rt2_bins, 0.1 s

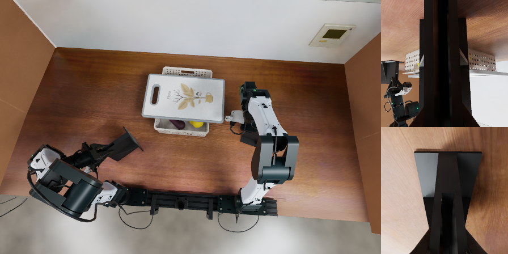R 315 -284 100, -11 -32 -94, 96 -30 -1, 21. L 172 303 138, 54 -63 -56, 75 66 -3, 21. Camera 6 -33 945, 33 2 -94, 7 -100 0

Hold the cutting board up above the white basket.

0 127 130 135 129 127 128 255 128 128 128 128 128 128 255
